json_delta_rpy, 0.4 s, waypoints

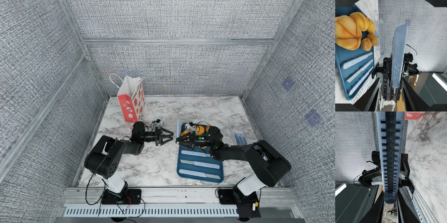R 234 6 184, 3 100 -3, -2 -3 -100, 24. L 268 43 171, 3 -100 -3, 5 -3 100, 46. Camera -133 60 876, 63 0 -77, 0 -100 0

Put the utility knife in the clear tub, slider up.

{"right": {"position": {"x": -1.3, "y": -121.2, "z": -31.1}, "rotation": {"roll": -17.2, "pitch": -9.3, "yaw": -21.7}, "grip": 0.00}, "left": {"position": {"x": -69.3, "y": 14.9, "z": -26.5}, "rotation": {"roll": 16.9, "pitch": -12.9, "yaw": 2.7}}}
